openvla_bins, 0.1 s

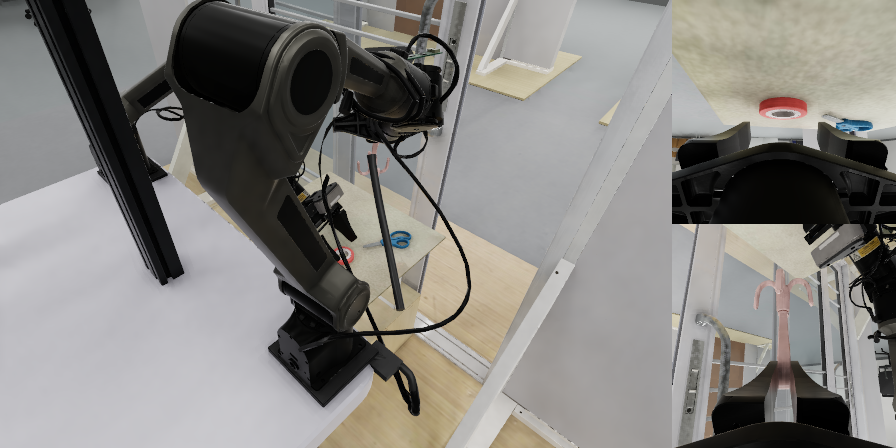R 70 -157 683, -7 -11 99, -100 5 -7, 10. L 15 51 930, 70 71 7, 51 -57 65, 72. Camera 1276, 1 -75 -66

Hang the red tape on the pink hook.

128 128 128 128 128 128 0 128 129 129 128 128 128 213
